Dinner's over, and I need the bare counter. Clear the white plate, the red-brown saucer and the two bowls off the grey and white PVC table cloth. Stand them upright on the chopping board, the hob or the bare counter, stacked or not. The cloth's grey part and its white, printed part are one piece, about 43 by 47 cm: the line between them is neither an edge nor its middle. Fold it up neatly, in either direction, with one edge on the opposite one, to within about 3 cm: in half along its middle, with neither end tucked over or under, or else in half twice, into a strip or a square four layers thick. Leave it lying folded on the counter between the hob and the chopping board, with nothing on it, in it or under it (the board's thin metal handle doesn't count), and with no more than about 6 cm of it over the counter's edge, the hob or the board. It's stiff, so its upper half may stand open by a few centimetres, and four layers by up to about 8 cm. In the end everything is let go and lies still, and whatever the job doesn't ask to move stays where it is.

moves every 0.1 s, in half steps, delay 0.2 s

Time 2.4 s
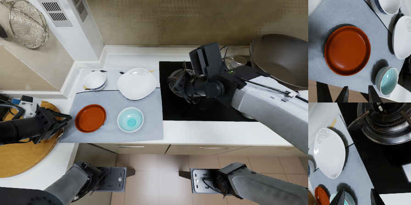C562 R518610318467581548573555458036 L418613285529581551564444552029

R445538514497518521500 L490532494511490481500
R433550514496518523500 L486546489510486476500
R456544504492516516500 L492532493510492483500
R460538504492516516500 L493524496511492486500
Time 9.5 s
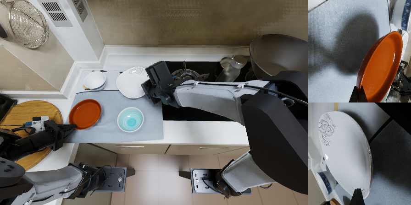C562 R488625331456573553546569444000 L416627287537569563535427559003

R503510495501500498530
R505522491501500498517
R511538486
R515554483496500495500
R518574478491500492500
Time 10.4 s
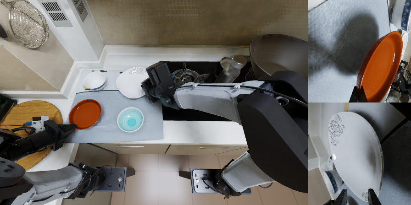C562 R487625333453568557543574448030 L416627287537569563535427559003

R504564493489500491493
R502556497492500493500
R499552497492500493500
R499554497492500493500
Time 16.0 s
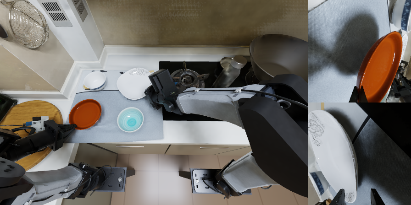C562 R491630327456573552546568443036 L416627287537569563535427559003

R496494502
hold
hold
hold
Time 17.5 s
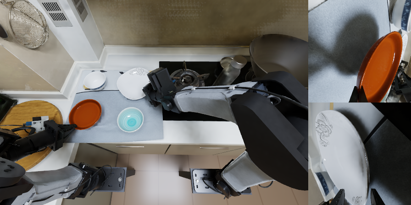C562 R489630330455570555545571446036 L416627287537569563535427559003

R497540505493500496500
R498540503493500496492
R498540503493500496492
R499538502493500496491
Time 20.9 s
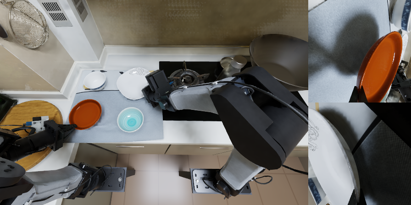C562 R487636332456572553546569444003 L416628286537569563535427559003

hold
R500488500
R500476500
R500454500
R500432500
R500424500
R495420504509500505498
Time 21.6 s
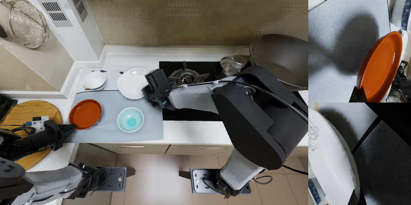C562 R488634331458576550548565441003 L416628286537569563535427559003

R491424511512500507498
R489428514513500510498
R486430515514498511498
R486430515514498511498
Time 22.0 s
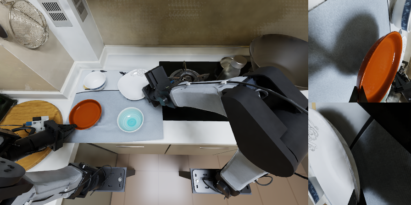C562 R489634330460578548549563440003 L416628286537569563535427559003

R488430516514500511498
R487430518514500511498
R487434518515500509498
R489450514512500507498
R495474509505500503498
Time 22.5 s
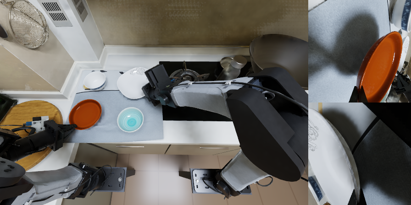C562 R488628331458575551547566442003 L416628286537569563535427559003

R497496501
R501506498
R501508498
R501506498
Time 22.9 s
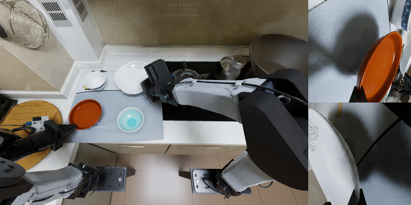C562 R487624332456573553546569444003 L416628286537569563535427559003

R501506498
R501506498
R500504500
R500504500
R500504500
hold
R500504500
R500504500
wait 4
R515500495 L494500499500498500498
R530498490 L488500497
R557494483500502500498 L476500493500494500498
R580490469500504500498 L467498492500492500498
R585490460 L459498491500490500498
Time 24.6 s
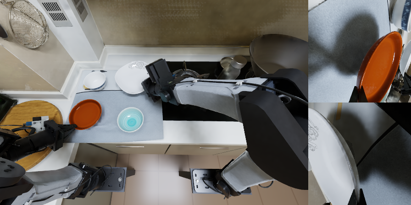C562 R491624333457573553546569444003 L415627286537569563534427559003

R583492454 L449496492501488503498
R580500448497500501498 L440496492502488504498
R583504443 L436496490502486504498
R558508451 L450496493502492504498
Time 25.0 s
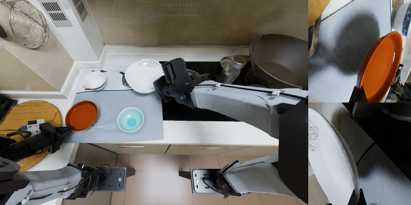C562 R505620330459571557543570443003 L411628284534568565529427562003

R556510450496498500498 L449494492501492503498
R560510443 L444494492501490503498
R574512435495498501498 L434496489501486505498
R553512450 L450496491501490503498
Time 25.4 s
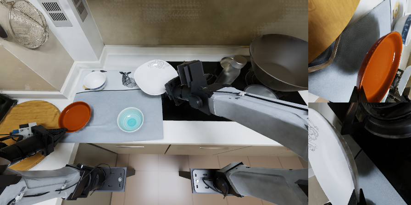C562 R515618325460572557542570442003 L404628282530568567525427563003

R548514447497496501498 L447498491501490503498
R552516438495496501498 L439498489501488503498
R565520427493498500498 L432496485501484503498
R542518446495496501498 L448496490501488503498
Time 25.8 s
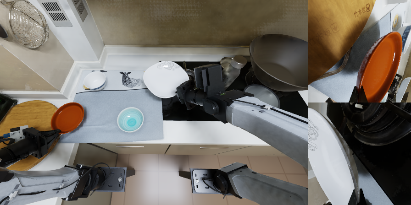C562 R526617319462572558541570441003 L398628281526568568522427565003

R537518445496494502498 L448496490501488503498
R541522436495494504498 L443498489501486503498
R557524425493496503498 L432498485500484500498
R535522442495496504498 L446498489500486500498
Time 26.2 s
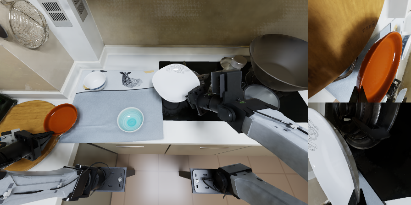C562 R538616312465572560539569439003 L391627278521568570517427566003

R530522443497494505498 L443498489502486501498
R533524433494492506498 L442498488502486501498
R546528423492494505498 L429496486501482503498
R522526443497492505498 L443496489501486503498
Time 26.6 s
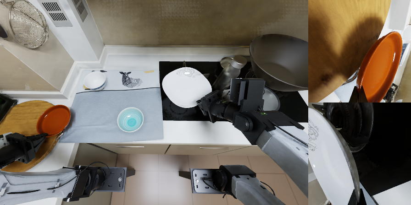C562 R547615305467572561537569438003 L386627277518569571513427567003

R518524448500490507498 L442496488502486501498
R524528440497492510498 L434498486502484501498
R529532436494494510498 L430498484502482501498
R531532441499492509498 L429500483502482501498
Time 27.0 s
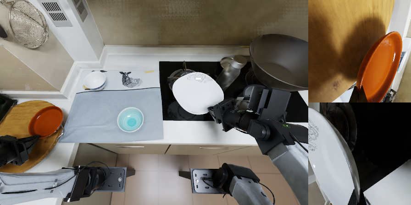C562 R557615298471573562535568435003 L379627275513569571509427568003

R530532443503490511498 L429502483502480501498
R512528456504488512498 L438504486502484501498
R510536464504486512498 L449510488502486501498
R512544468505488515498 L454514491502488501498
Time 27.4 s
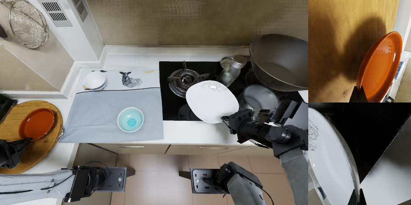C562 R569618289477576561531565431003 L371628273507569572504428569003

R509542470505490515498 L460514490502490501498
R493550477507488516498 L467514492502492501498
R476552486509486517498 L469516493502494501498
R469554489508490521498 L473516495
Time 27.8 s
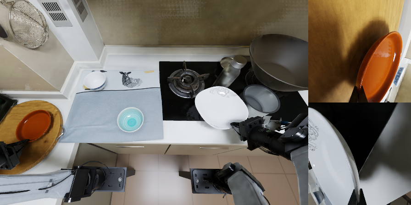C562 R577622285479577561532564430003 L368630272504569572501428569003

R466544491507492523498 L477516496
R460538492507492523498 L478510494
R455534497510494522498 L480508495
R453534497509494524498 L480510495
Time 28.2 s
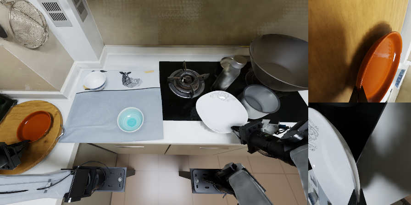C562 R580629284479577560534564431003 L367632272504569572501428569003

R451532496508496526498 L481512496
R450532493505496526498 L483512494
R450526493506496525498 L484510495
R450524493506496525498 L485510493
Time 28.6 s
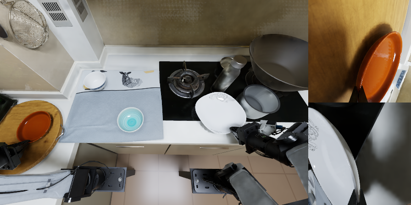C562 R580632285479577561535564431003 L367633272503569572501428569003

R452524494506496525498 L487510494
R452522494505496526498 L487510494
R450518493505496526498 L487510494
R451516492506496525498 L489510496
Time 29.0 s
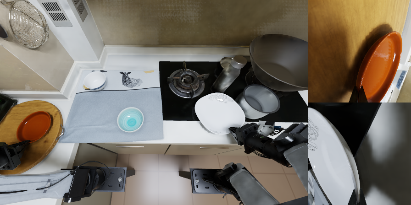C562 R580633285479576561535564432003 L367633272503569572501428569003

R451516492504496524498 L487510494
R451516492504496524498 L489506496
R451516492504496524498 L491506495
R457512493504498521498 L493506496
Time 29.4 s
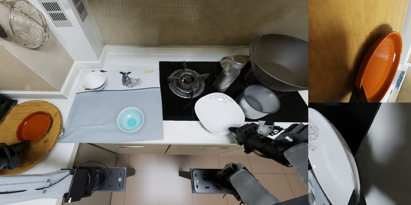C562 R579634285477576561534565432003 L366633272503567574500426567003

R472506497503498514498 L494506494
R484502500502498508498 L496506495
R493500500 L499506495
R495498501 L500506496
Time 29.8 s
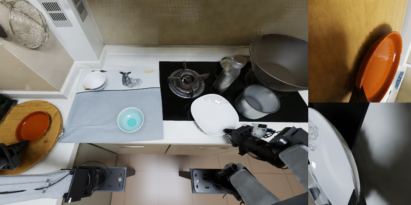C562 R575635284471573562529568433003 L365634272502567574500426567003

L500506496
L500504496
L501504498
L499504497
L501504498
L501504498
L502504497
R502500501 L502504497
R502502501 L501504498
R500502500500500500522 L501504498497500501516
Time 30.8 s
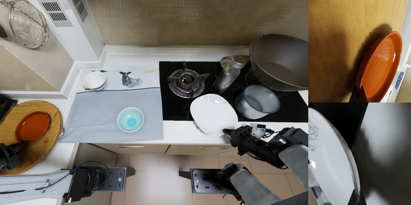C562 R574635284470572562529569434003 L365634272502567574500426567003

R500502500500500500522 L501504498497500501516
R504506498498502499514 L503500499500500500511
R510514492491502495500 L505506496
R511518490491502492500 L505506496
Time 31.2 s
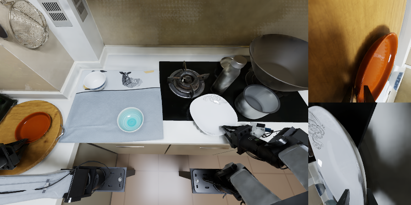C562 R573634285467568565527573437024 L365633272502567575499425567016

R511518490491502492500 L505506496
R511510486490502494500 L504502493
R510504480490502497500 L504498489
R517480468493502496510 L504484477497502501508
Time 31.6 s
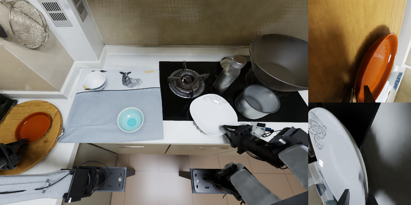C562 R573634285468569565528572437024 L365633272502567575499425567016

R527454463498500492510 L502470466496502502508
R539432470501494482505 L502454457497504505506
R547422479507486474500 L500438461500506512500
R528432508503478472500 L507424488502508520500
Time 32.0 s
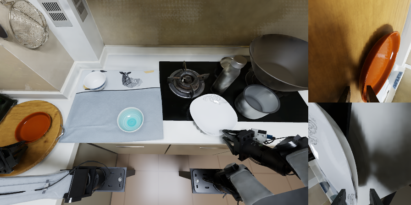C562 R573630278465570562519570431034 L366632266504570571494429570025

R508446533500472469500 L513414517503508525500
R483458551492474474500 L528414550502508527500
R473468553488482481500 L549428574502508520500
R482476545487492487500 L555450575504508512500
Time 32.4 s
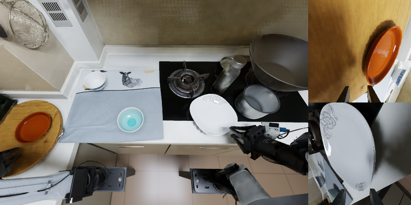C562 R571621282464574556541567438034 L368624264500575566501434575026

R479478543486496489500 L556460573503504507500
R470476550488494486500 L560464576502502508500
R475478546489496487500 L558464570503502507500
R469478544488496486500 L561464569504502505506
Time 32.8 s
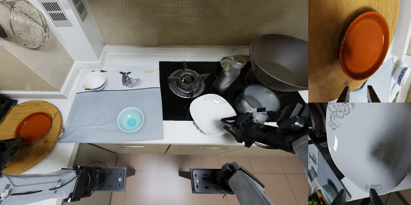C562 R564619288462578549551562440034 L374621273497578562506438578026

R461480546489494484500 L562470572501502505506
R459480548491494483500 L564472571502504504500
R457482544491496483500 L565474567501502503500
R451482543491496483500 L564478564500500504500
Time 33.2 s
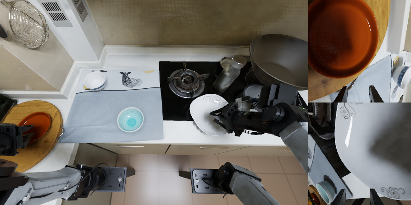C562 R554618294461583540560556443034 L381619283494581558511442581031

R445480544492494481500 L568480566498502503500
R442482542495494481500 L567482564498502503500
R437484539495494481500 L563484561498502503500
R434484535497494482500 L564486560498500503500
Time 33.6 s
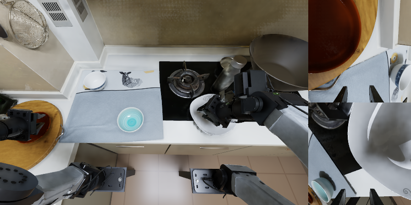C562 R542618298462588530570548447034 L389617293491584554514447584031

R460484532499500486500 L551488540
R459484529502500485500 L549490539499500502500
R445484525502496485500 L553490544498502503500
R428486522500490484500 L563490559499506506500
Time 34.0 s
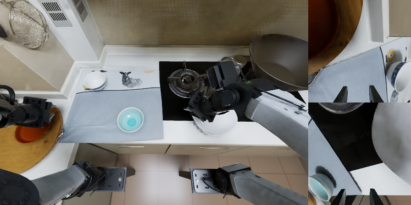C562 R532618299465591523576542450034 L395617301488586550515452586031

R452486522503498488500 L546488544
R453488516501498487500 L541490544501502503500
R443488510501496487500 L546492551498502503500
R426490507499490486500 L556490566498506503500
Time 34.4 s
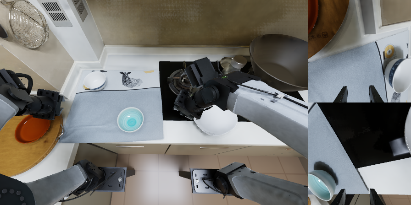C562 R521618300468593518582537456034 L401618308485587546518456588031

R450490510502496489500 L540480554
R450492505502498489500 L536480552502502504500
R442492500503496488500 L542482558501504505500
R424494494501492487500 L555486568500506504500
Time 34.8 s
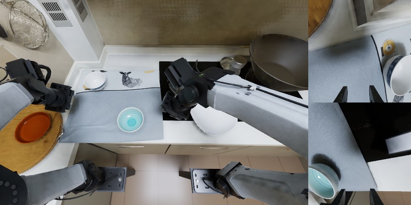C562 R510619298470595512586532461034 L407619315483589541520462590031

R450492502502496489500 L543486549
R457494502503498490500 L536488541502504501500
R461494500503498490500 L534488537
R454496495503496490500 L540488538500506500500
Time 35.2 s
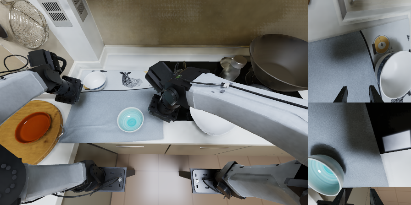C562 R499620294474596507591527467034 L413620323479590538522466592031

R461496500505498491500 L538488534501506498500
R467494504506500494500 L534486530503506499500
R474492508506500494500 L531486523504508498500
R477492507506500494500 L530486520502508497500
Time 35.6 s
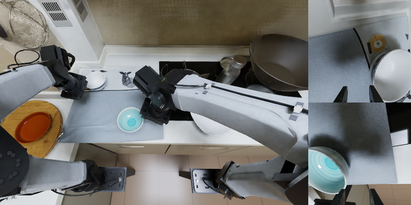C562 R493621291476597504592524470034 L415621327477590536522468592031

R479492508506500494500 L529486522503508495500
R480492506506500494500 L530488520503508495500
R480492509506500494500 L531488519503508495500
R480492509506500494500 L533488520503510495500
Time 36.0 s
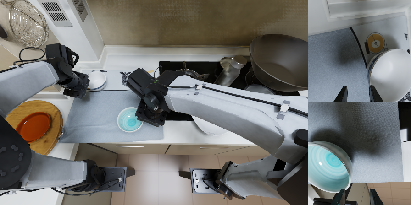C562 R490621289477597502593523472034 L416622329476590535522470593031

R484492511508502495500 L529486518503510495500
R490492513508502495500 L527486514503510495500
R493490515508504495500 L525484513503508495500
R493490515509504496500 L526484511504508493500
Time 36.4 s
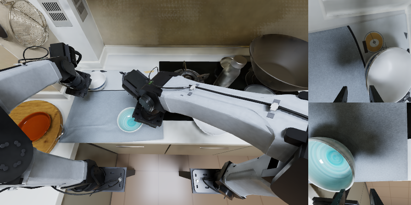C562 R489622288478597501594522473034 L417622330475591535522470593031

R492490516509502496500 L526484511506510494500
R495490516509502496500 L524484510504510493500
R496492514507502497500 L523486509504508493500
R499496509 L518486509506508494500
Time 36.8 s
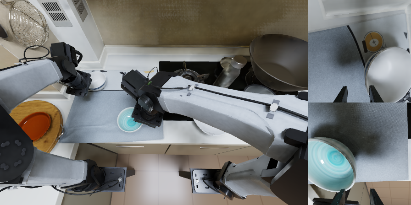C562 R488621290478598504594522473034 L418622330476591535523470593031

R500500504 L513490506505506496500
L508490502
L503490502
L500490500
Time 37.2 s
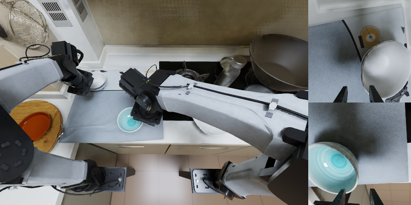C562 R488621290480598506594521472034 L420621331479591536524469592031

L498494499
hold
hold
hold
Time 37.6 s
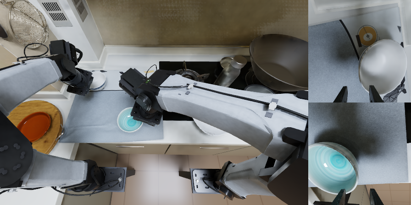C562 R488621291480598506594521472034 L420620331480590538525468591031

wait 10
R495510497 L495512504
R489520496497498501500 L489520510496498502500
R488532497 L489534510
R489538498 L488546512493500500500
R496542495 L488554512493500500500
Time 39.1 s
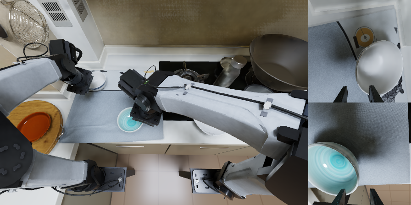C562 R486623291479598506594522473034 L420620333479589540526466590031

R501546491 L489556507491500499500
R506548487496500495500 L490554501489498498500
R507544488496502495500 L490554497489498498500
R508536486496502495495 L493548496489498498500
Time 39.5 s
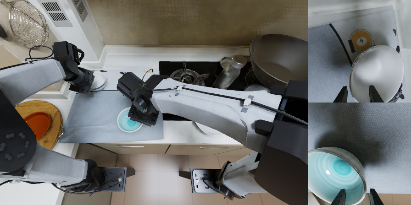C562 R484627292478597507594523474034 L419624336479589541526465590031

R510532487495502497495 L492544493489500498500
R512528488495500497489 L494538494491500499488
R512524488495500497491 L495534492491500499488
R512522488496500495486 L497534489489498498484
